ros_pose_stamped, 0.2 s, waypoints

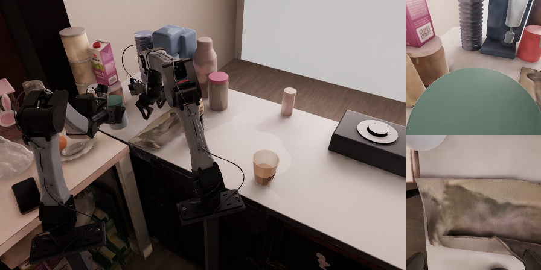R 435 -114 119, 10 14 -99, 71 -70 -3, 92. L 487 32 133, 82 -50 -28, -52 -85 0, 80. Camera -616 -38 837, 75 -20 -63, -28 -96 -2
right_pose: {position: {x: 0.4346, y: -0.1143, z: 0.1191}, orientation: {x: -0.920, y: -0.382, z: -0.072, w: 0.047}}
right_gripper: {position: 0.0916}
left_pose: {position: {x: 0.4865, y: 0.0322, z: 0.1326}, orientation: {x: 0.769, y: -0.214, z: 0.579, w: 0.164}}
left_gripper: {position: 0.0799}

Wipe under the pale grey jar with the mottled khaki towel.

right_pose: {position: {x: 0.4333, y: -0.1211, z: 0.1796}, orientation: {x: -0.914, y: -0.386, z: -0.117, w: 0.052}}
right_gripper: {position: 0.0917}
left_pose: {position: {x: 0.5304, y: 0.0057, z: 0.1204}, orientation: {x: 0.769, y: -0.207, z: 0.584, w: 0.158}}
left_gripper: {position: 0.0733}
